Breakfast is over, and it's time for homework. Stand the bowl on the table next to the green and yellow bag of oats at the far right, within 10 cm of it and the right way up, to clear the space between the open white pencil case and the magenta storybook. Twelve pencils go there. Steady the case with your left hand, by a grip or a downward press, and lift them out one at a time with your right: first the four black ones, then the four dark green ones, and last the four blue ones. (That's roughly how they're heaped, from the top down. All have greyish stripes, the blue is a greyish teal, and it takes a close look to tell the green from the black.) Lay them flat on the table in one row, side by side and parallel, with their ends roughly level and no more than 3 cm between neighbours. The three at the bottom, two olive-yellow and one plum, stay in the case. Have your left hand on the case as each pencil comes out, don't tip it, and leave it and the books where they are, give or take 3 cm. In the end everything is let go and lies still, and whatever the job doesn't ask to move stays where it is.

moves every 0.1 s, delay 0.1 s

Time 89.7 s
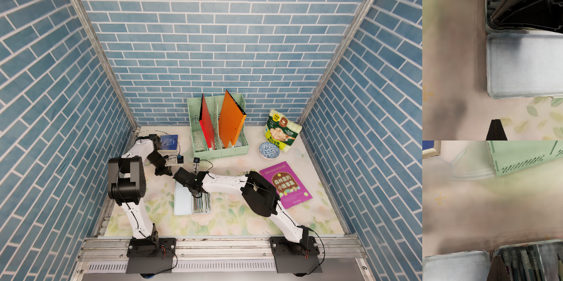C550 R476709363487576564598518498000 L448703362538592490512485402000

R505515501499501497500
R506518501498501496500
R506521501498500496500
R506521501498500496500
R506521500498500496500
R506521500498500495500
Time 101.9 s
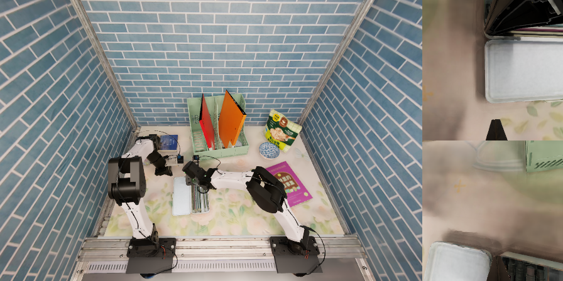C550 R473711365464577552593529522000 L448703362538592490512485402000

R505482496
R505482496
R505482496
R503482498
R495474503504500506500
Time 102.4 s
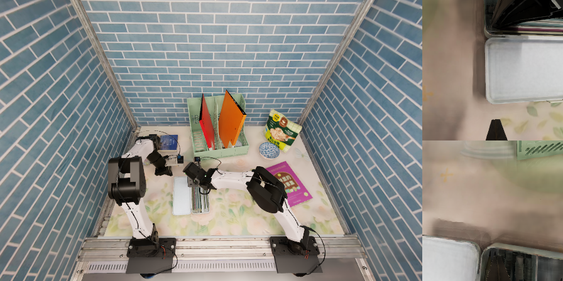C550 R477714362470582548595523521000 L448703362538592490512485402000

R491472507505501508500
R491478507505501507500
R492488506504501505500
R494496504502500503500
R497499504
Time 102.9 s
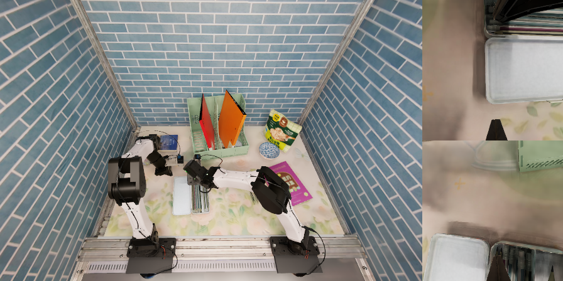C550 R475706363465578551593528522000 L448703362538592490512485402000

R498500503
R499501502
R500502501
R500503501
R500503500
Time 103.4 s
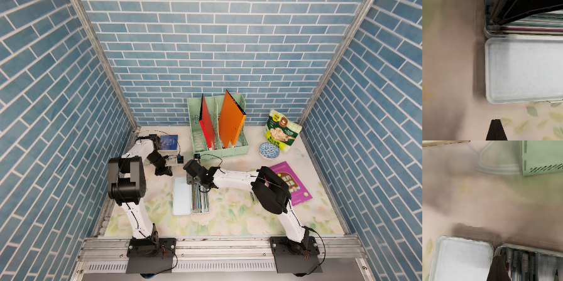C550 R475706363464578552593529522000 L448703362538592490512485402000

R501502501
R501503500
R500502500
R501503500
R501502500
R500504501495502503500
R500505501491504507500
R500506500486506510500
R499507499484506512500
R498508497485504510500
R497510495488503507500
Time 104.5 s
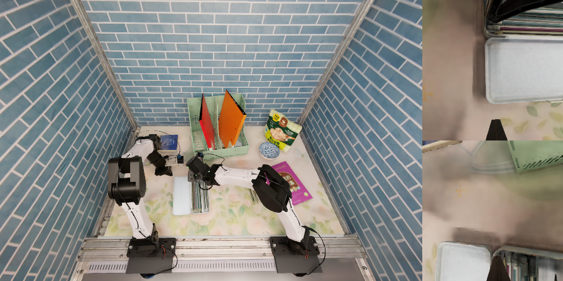C550 R476707365459579545591541511000 L448703362538592490512485402000

R497511494491501504500
R498513493494500501500
R499513494495499500500
R500513496496499499500
R500513496497499499500
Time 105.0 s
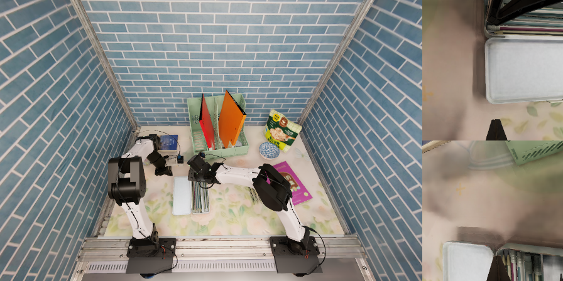C550 R475707364457580542589545507000 L448703362538592490512485402000

R500512497497499498500
R501512497497499498500
R501511497
R501509497
R500504498
